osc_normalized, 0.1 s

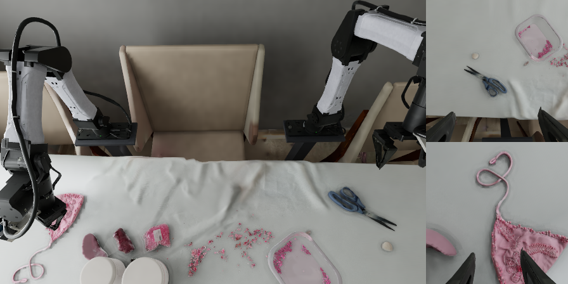R 352 -466 94, 41 -24 -88, -52 -85 -1, 49. L 278 440 312, 50 0 -87, -2 -100 -1, 92. Camera 499 1 842, -47 1 -88, 2 100 0

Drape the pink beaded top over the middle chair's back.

[0.001, 0.003, -0.012, -0.002, 0.008, -0.008, -0.03, 0.000, 0.000, 0.000, 0.000, 0.000, 0.000, -1.00]
